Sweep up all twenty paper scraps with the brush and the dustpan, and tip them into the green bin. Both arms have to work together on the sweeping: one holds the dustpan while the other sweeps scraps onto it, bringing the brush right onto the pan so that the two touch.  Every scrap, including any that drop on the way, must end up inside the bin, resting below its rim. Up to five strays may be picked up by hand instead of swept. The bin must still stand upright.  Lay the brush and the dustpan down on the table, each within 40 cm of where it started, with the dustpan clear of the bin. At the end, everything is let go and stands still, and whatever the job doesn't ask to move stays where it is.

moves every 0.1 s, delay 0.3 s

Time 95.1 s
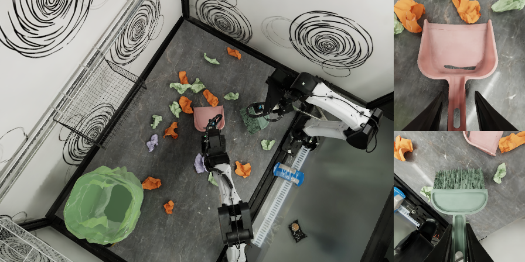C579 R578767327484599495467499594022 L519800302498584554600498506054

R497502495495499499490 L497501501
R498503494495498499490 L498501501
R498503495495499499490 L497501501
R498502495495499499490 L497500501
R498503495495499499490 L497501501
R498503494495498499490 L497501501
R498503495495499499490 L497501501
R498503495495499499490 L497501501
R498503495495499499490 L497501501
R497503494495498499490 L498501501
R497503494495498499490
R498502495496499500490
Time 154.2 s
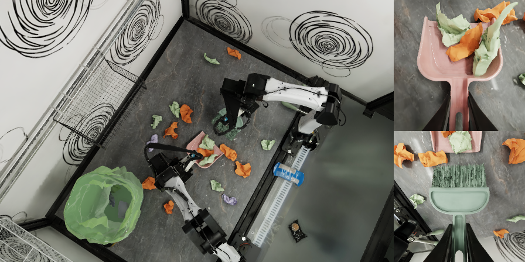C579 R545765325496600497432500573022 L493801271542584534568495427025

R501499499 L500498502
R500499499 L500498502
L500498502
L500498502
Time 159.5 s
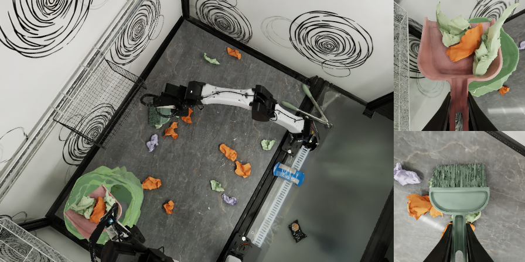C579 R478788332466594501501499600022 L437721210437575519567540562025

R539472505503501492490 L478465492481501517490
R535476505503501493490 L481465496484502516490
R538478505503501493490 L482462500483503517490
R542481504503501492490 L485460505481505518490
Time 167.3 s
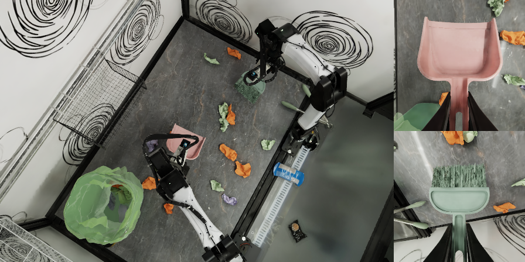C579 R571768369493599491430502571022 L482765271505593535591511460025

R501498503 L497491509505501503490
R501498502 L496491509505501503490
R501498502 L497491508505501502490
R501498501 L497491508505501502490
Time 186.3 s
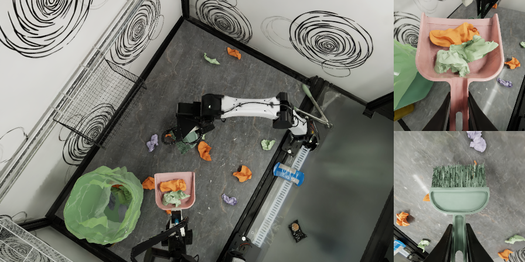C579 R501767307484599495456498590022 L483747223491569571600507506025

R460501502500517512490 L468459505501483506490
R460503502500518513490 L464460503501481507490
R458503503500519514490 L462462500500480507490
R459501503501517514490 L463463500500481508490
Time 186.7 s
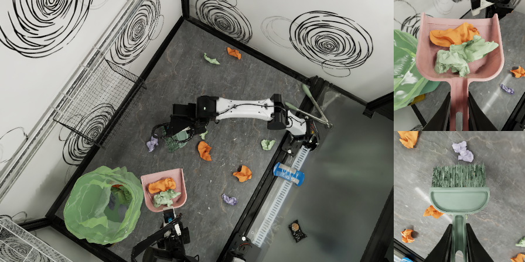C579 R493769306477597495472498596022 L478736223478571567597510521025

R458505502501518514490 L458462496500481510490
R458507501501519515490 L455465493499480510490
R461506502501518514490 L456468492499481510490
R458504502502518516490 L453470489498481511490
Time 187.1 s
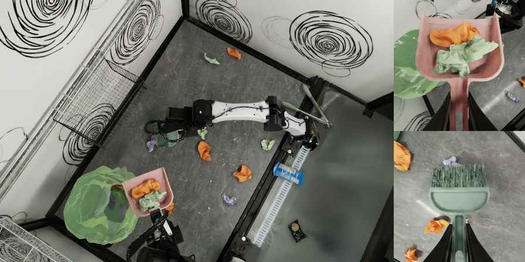C579 R485772306469595499488497599022 L470728222466572560592513537025

R456504503502519517490 L451471486497481512490
R459501504502517517490 L454472487497484512490
R464508504502515514490 L451474484495485513490
R469514505502513511490 L450475481492486514490
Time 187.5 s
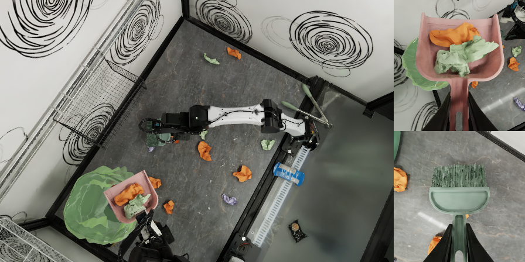C579 R477775305461592504504497600022 L461724219455575549584518551025

R473520506502511509490 L449475481491487515490
R478529506501508505490 L447475479488489517490
R483531505501505503490 L447475477486490518490
R486527504501503503490 L452475479487492517490
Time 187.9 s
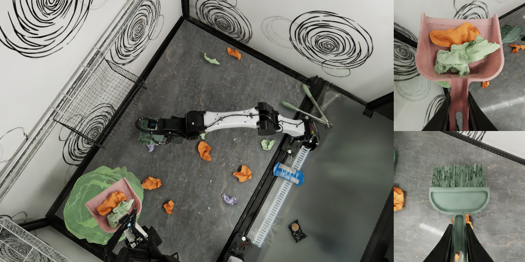C579 R471779304455589509516498599022 L450721214446576536576526559025

R489506503501502505490 L454473481484494518490
R491486503501502508490 L454470483481497520490
R499474499500501505490 L457465490479500522490
R510468496498501501490 L460461496478502523490
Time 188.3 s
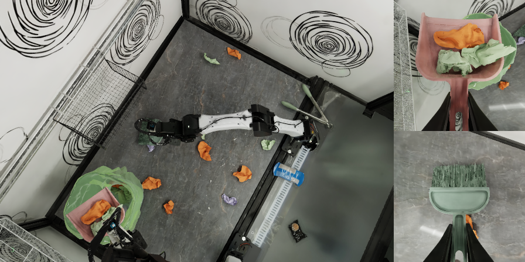C579 R469789304457590510520498598022 L439720207439577520570540559025

R523461494497500496490 L466458502478504523490
R533457492497500492490 L470455507479506524490
R526461494498500494490 L475459508485505521490
R530467494498500493490 L477458509485504521490
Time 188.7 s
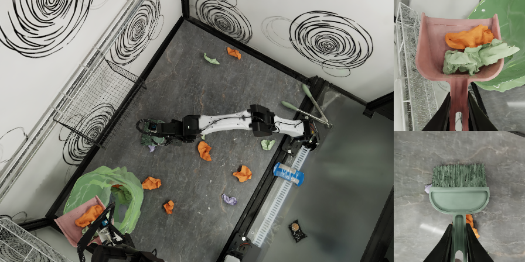C579 R472790304461592510520498598022 L431717203432573504566558547025

R535474494498500491490 L478456511485504521490
R534478495498500491490 L479458513487503521490
R538478494498500490490 L482457515486504521490
R542479493498500490490 L483456515485503521490
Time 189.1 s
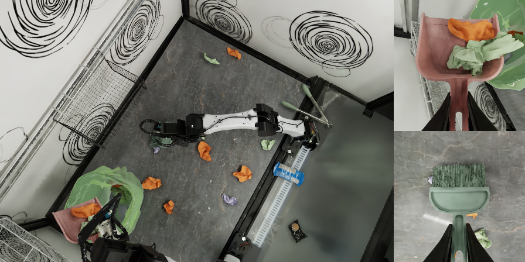C579 R482785301472596507520499598022 L428712204426568497564571528025

R536481495499501492490 L484458513488502520490
R538481494499501493490 L486457515487502520490
R539482494499500494490 L488456515485501521490
R532486496499500496490 L488459513489500519490
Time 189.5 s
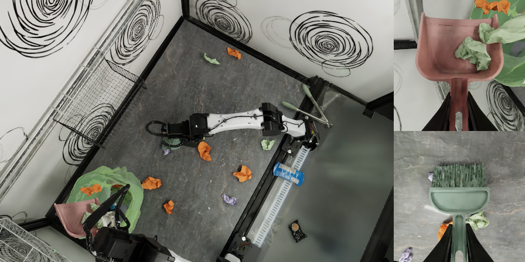C579 R493782299484599505520498598022 L427708207421561491560579509025

R532486494499500498490 L489460514487499519490
R533488493499500499490 L490461513484498519490
R539490492 L492463516480498518490
R539489491499500501490 L493467518479498517490
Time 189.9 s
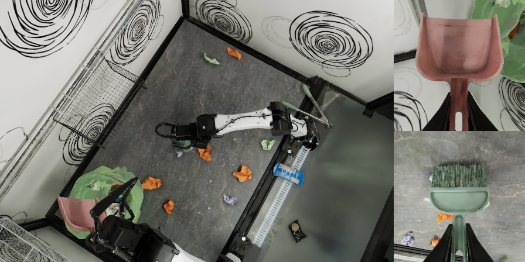C579 R505779297492600504520498598022 L428703211417553485555583490025

R538490492 L492475512486496514490
R536492492500501503490 L490480507493495512490
R532495493500501503490 L499475506508497512490
R527496494500501504490 L509471509520500513490
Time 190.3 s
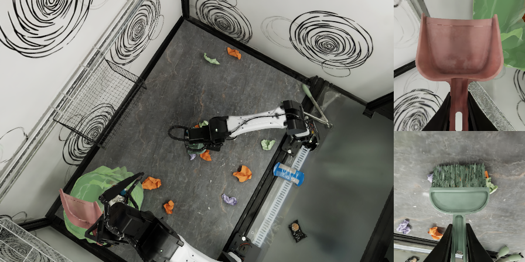C579 R519779295497600503519498598022 L428699215413543477548582469025

R528496494500501504490 L518471513529502512490
R531497494501501504490 L526469516534504512490
R534496493501501503490 L531470517538504510490
R535497494501501503490 L533477518539504507490
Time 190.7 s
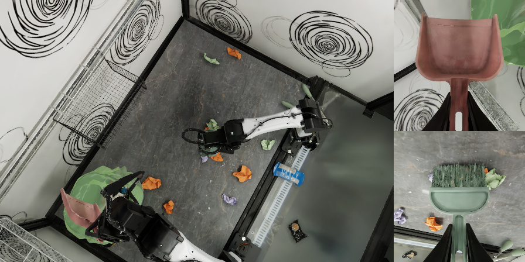C579 R532779292498600503519498598022 L429699216413542475548581467025

R535496496501502502490 L533488520538503502490
R536494498 L533497522537503499490
R519482500502501501490 L533504523535503495490
R504472502 L533508523534502493490
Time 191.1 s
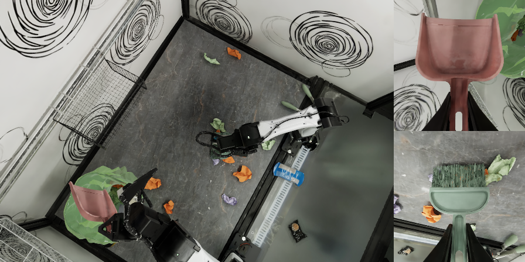C579 R545779290497600503518498598022 L439697219412546490547588487025

R494474504 L523500519528501496490
R495472510502497501490 L522502519526500495490
R501475517502493500490 L522506519524500494490
R504476518502492500490 L522507518522501494490
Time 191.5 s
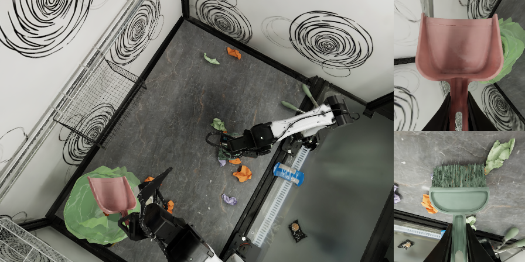C579 R551774288496600502519499598022 L451704223418556505557582506025

R506481523501486502490 L523509518521501492490
R510488526501481503490 L522510519521501491490
R510493525501481502490 L519508519519501493490
R512498526501478501490 L519512519517502492490
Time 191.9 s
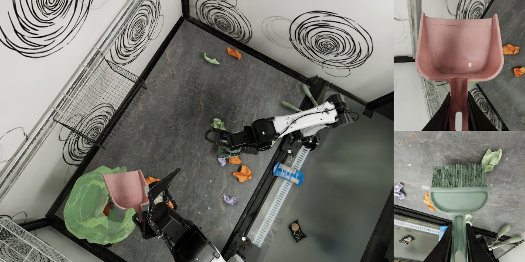C579 R551768292496600502515498599022 L459712225426566513567573516025

R511500526501476501490 L520514520515503491490
R510500524501477502490 L517511520514503492490
R509498525501476503490 L516514520513505491490
R509498526501474503490 L516517520512506491490
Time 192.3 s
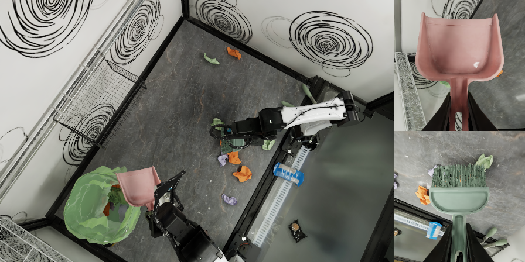C579 R554766299493600501500499600022 L467721227436575519577560521025

R508498523501476502490 L513514519511506492490
R510499525501475502490 L511516520510508492490
R512500525501473501490 L509518521509510492490
R513500522500475500490 L507517520508510494490
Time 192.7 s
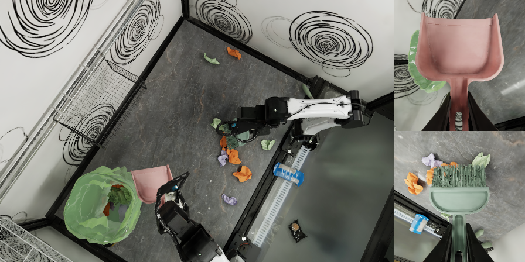C579 R558766308492600500482499598022 L474732229450583524587547518025

R513500522500476500490 L504518519508512495490
R513501520499475499490 L502520520508514495490
R513502517499477498490 L500518520507513496490
R514504519499476497490 L500520521507516495490
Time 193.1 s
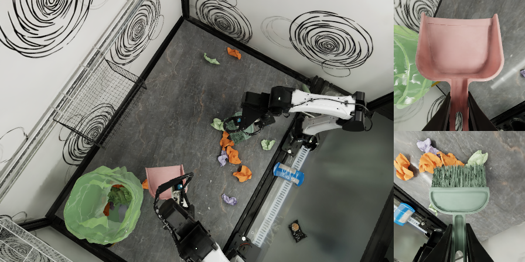C579 R561766317491600499464498593022 L480743230466590527594532510025

R515506521498475496490 L500524521508518494490
R513506517497479496490 L498522519507516496490
R512506519497478496490 L500526518507518495490
R512504520497476497490 L501526518509520495490
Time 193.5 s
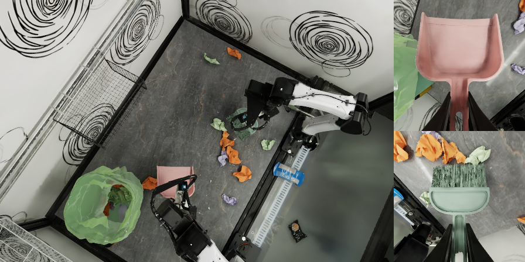C579 R564767324491600497448498585022 L484752230481593530598521499025

R509503516497479498490 L498520517509517497490
R510500519497479499490 L500523515509518496490
R509498518497478500490 L500522516510519496490
R508497517498480500490 L500522514510517496490
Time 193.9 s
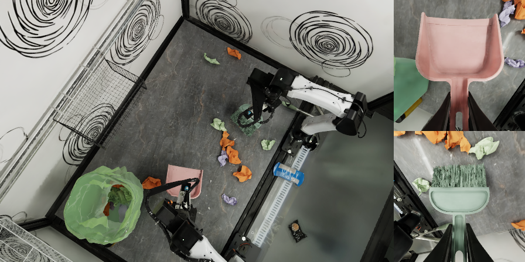C579 R568769331494600494435501576022 L487763230496595531598509484025

R505497511498485500490 L500520513510516496490
R502496503498489499490 L499515514511514498490
R501496500498493499490 L498511514511512499490
R501496500498495499490 L498510513510510499490
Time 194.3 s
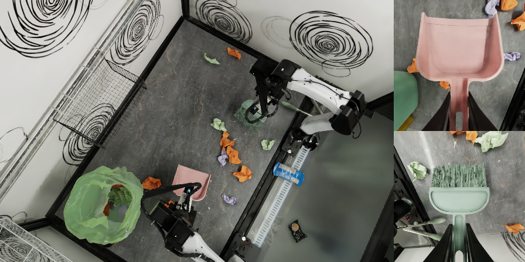C579 R570769337495600493424501565022 L490772229510594532595501469025

R501497500498497499490 L497508513509508499490
R501497499498498499490 L497507512509507499490
R501497499 L497507511508506499490
R501497499 L498507511508506499490
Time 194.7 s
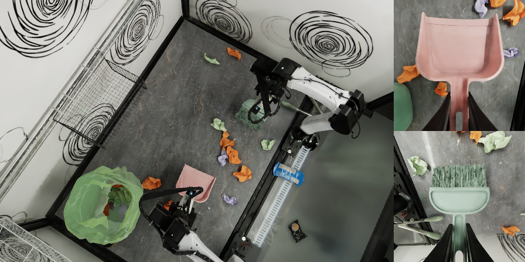C579 R570769338495600492420501560022 L491777229517592535591498459025

R501497499 L497505511507505499490
R500495500500498500490 L496502510506504501490
R498494502501499501490 L494499508505502502490
R498495502 L494498508504501502490
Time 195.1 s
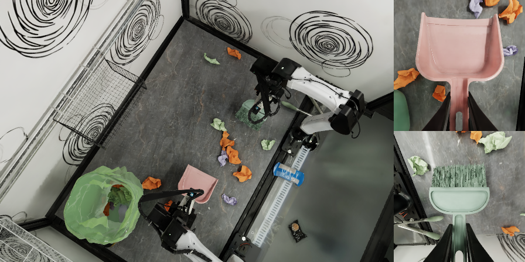C579 R570769338495600492420501560022 L492779229521591535589497455025

R499495501 L494498508504501502490
R499495501 L494498508504500502490
R499496501 L494498508504500502490
R499496501 L494498508504500502490
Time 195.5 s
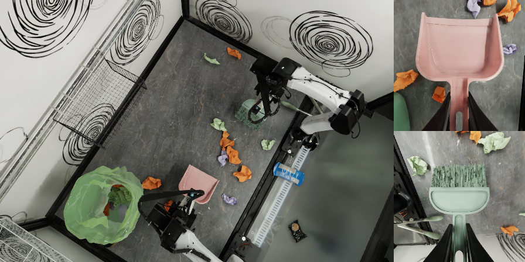C579 R570769338495600492420501560022 L492780229522591535588497453025

R499496501 L494498508504500502490
R499496501 L494498508504500502490
R499496501 L495498507504500502490
R500496501 L496498506504500501490
R501498500 L498498505
R502499499 L499498504
R502499499 L500499503
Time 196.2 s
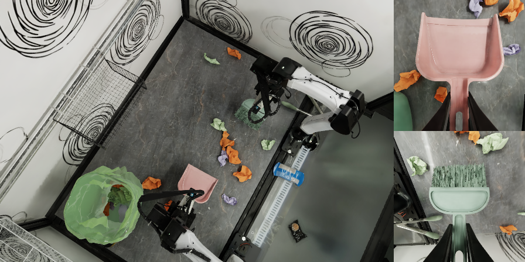C579 R570768338494600493420500560022 L491779230520591537588499453025

R502499499 L500499503
L500499503
L500499503
L500499503
L500499502
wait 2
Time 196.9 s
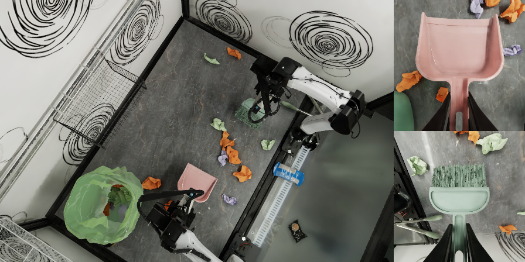C579 R570768338494600493420500560022 L491779230520590538588500453025

hold
hold
R504500489501503500490 L505503509501507498490
R508500477501506500490 L510506518502513495490
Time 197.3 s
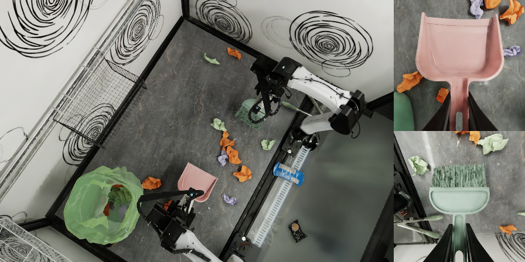C579 R570768338495600493420500559022 L491779231520590539588501453025

R512502466501509499490 L515510524502520493490
R516506462500512497490 L519510526502524493490
R515508464500515496490 L520510525503525494490
R514509466501517496490 L520510523503524494490
R512508468501518497490 L517518517501520496490
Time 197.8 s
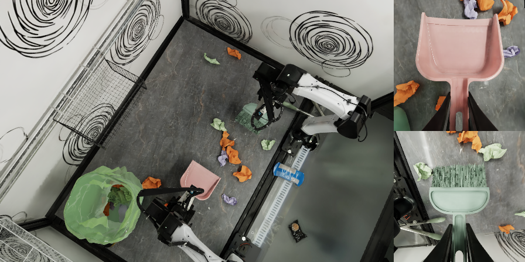C579 R571766331491600495420496560022 L493783235529588537582497443025

R511508470501519497490 L515524511499516498490
R506512474501518498490 L511531505497509500490
R502517478502518499490 L507536502496505503490
R499528486503515496490 L505535499495502504490
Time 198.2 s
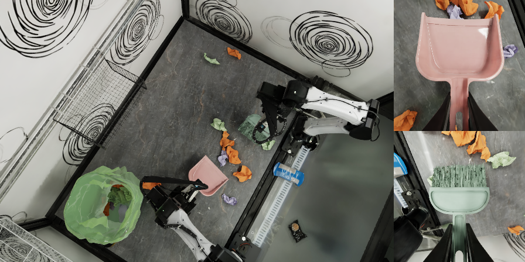C579 R574766318492600496425496566022 L497788242541586531568494426025

R496535492503513494490 L502531499494502505490
R490537496504510494490 L499520500495501505490
R485535495504508497490 L498513499495500504490
R474524491504506501490 L500508497495500503490
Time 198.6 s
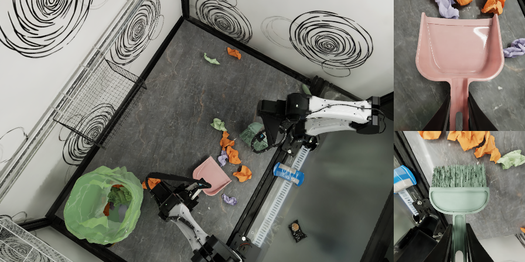C579 R577770310495600497432498573022 L500797243542586528563494423025

R466514487504505504490 L501507495495500502490
R461506482503505505490 L503507495494500501490
R457503479502505505490 L503506494494501501490
R457502477501506505490 L503506494494501501490
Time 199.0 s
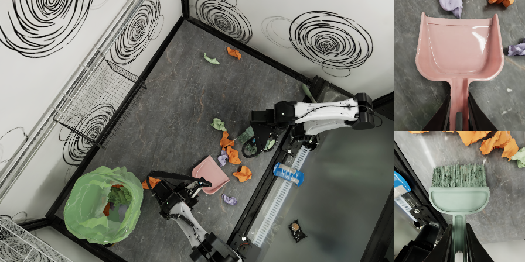C579 R575779307502600500434501575022 L499800244540587528563496423025

R458502476501506505490 L503505494495501500490
R459502476501506505490 L503505495495501500490
R460502476501505504490 L503505495495501500490
R462502477501505503490 L504505495495501500490
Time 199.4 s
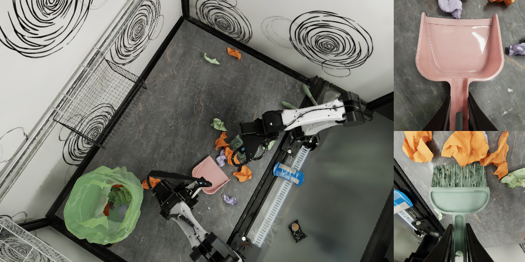C579 R563780299500600501434499575022 L498800244539588528564496423025

R464501477501505502490 L504505495495501500490
R467501478501504502490 L503505495495501500490
R469501479502504502490 L503505495495501500490
R473504482502504501490 L503505495495501500490
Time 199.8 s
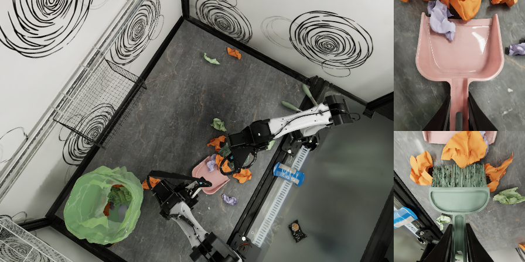C579 R552779291499600501435499576022 L498800244539588528564496423025

R475506484502504501490 L504505495495501500490
R477509486502504501490 L504505495495501500490
R478510486502503501490 L503505495495501500490
R488498494501502503490 L503504495495501500490
